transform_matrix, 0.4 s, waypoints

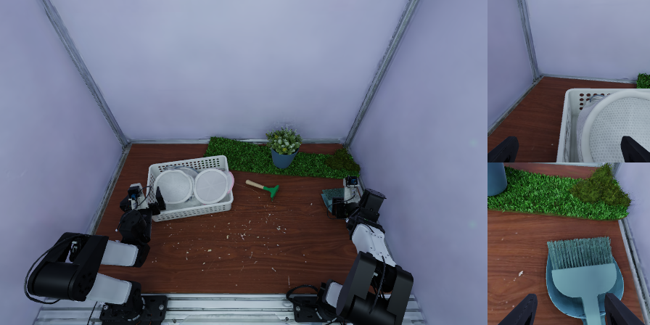R 331 -414 115, 78 -6 -62, -3 -100 6, 64. L 347 323 146, 97 22 -6, 22 -97 -3, 93. Camera -129 -53 884, 64 1 -77, 1 -100 -1
right matrix: 0.620 -0.030 0.784 0.331 0.032 -0.997 -0.063 -0.414 0.784 0.064 -0.618 0.115; gripper: 0.064
left matrix: 0.064 0.221 0.973 0.347 -0.013 -0.975 0.222 0.323 0.998 -0.026 -0.060 0.146; gripper: 0.093

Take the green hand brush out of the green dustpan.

right matrix: 0.779 0.072 0.623 0.312 0.063 -0.997 0.035 -0.426 0.624 0.012 -0.781 0.100; gripper: 0.055
